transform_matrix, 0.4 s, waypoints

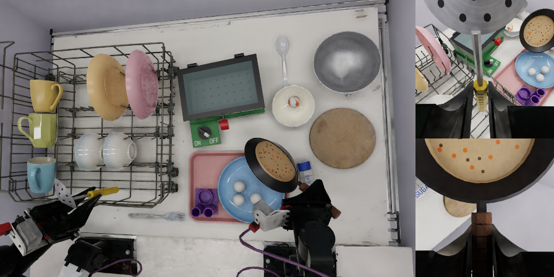R 226 -326 189, 74 5 -67, 67 -5 74, 19. L 215 157 331, 70 -70 -13, -71 -71 -1, 16. Camera 288 -206 876, 8 19 -98, 0 -98 -19
right matrix: 0.001 0.669 0.744 0.226 0.998 -0.053 0.046 -0.326 0.070 0.742 -0.667 0.189; gripper: 0.019
left matrix: 0.088 -0.707 0.702 0.215 -0.095 -0.707 -0.700 0.157 0.992 -0.006 -0.130 0.331; gripper: 0.016

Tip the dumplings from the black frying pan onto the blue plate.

right matrix: -0.026 0.679 0.733 0.223 0.997 -0.035 0.068 -0.323 0.072 0.733 -0.677 0.186; gripper: 0.000
left matrix: 0.088 -0.706 0.703 0.215 -0.095 -0.708 -0.700 0.157 0.992 -0.005 -0.129 0.332; gripper: 0.000
